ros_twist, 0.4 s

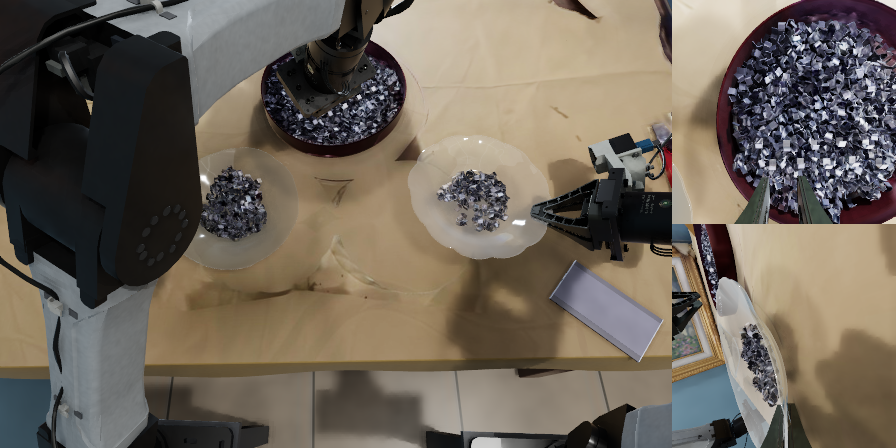R 293 -234 47, 30 78 -55, -21 -51 -83, 4. L 444 53 75, 31 19 -93, 60 -80 4, 21. Camera 50 7 548, 40 3 -91, 3 -100 -2

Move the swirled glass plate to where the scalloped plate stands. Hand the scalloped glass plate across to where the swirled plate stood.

right_twist: {linear: {x: 0.007, y: 0.004, z: -0.053}, angular: {x: 0.00, y: 0.01, z: 0.01}}
right_gripper: {position: 0.000}
left_twist: {linear: {x: -0.020, y: 0.017, z: -0.018}, angular: {x: 0.07, y: 0.05, z: 0.00}}
left_gripper: {position: 0.020}
